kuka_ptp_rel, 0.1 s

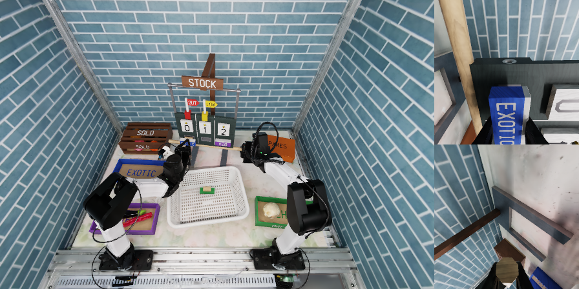R joints 11 95 64 -8 -10 103, 456 -185 163, 72 32 -62, -68 10 -73, 18. L joints -34 104 49 55 -26 -90, 453 84 212, 99 -15 -1, 1 0 100, 33. Camera -126 -51 893, 64 -1 -76, -1 -100 1

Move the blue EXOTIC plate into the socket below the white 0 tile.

R: PTP_REL {A1 -0.01, A2 0.09, A3 0.11, A4 -0.02, A5 -0.03, A6 -0.01}
R: GRIP(0.0)
L: GRIP(0.0)
